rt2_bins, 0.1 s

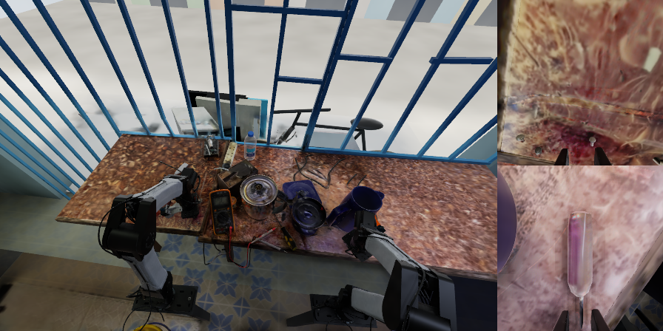R 213 -412 24, 19 -32 -93, -86 -51 0, 19. L 310 275 43, 2 -7 -100, 96 26 1, 21. Camera -83 30 858, 65 2 -76, 6 -100 2

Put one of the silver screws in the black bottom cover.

0 126 129 125 129 131 128 206 128 128 128 128 128 128 198
